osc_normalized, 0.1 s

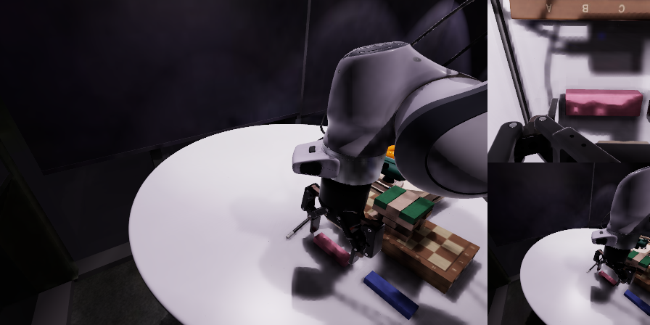R 466 273 16, -1 0 -100, -100 -10 1, 88. Camera 257 557 387, 78 -38 -49, -46 -89 -4

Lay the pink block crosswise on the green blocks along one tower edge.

[0.000, 0.000, 0.000, 0.000, 0.000, 0.000, -1.00]
